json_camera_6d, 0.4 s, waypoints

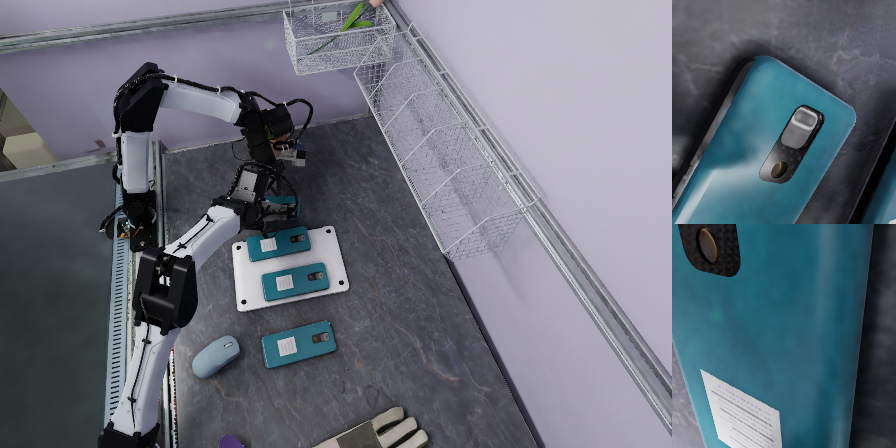R -223 -41 1127, -7 -8 99, -7 100 7, 0. L -164 -89 1123, 27 86 43, 47 27 -84, 0. Camera 929, 0 -57 -82
{"right": {"position": [-0.223, -0.041, 1.127], "rotation": [0.995, 0.062, 0.079, -0.068, 0.995, 0.071], "gripper": 0.000}, "left": {"position": [-0.164, -0.089, 1.123], "rotation": [0.841, -0.426, 0.332, 0.469, 0.271, -0.840], "gripper": 0.000}}

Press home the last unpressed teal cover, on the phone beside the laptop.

{"right": {"position": [-0.138, -0.038, 0.987], "rotation": [0.992, -0.106, -0.062, 0.112, 0.989, 0.099], "gripper": 0.000}, "left": {"position": [-0.218, -0.153, 1.015], "rotation": [0.858, -0.431, -0.279, 0.047, 0.606, -0.794], "gripper": 0.040}}
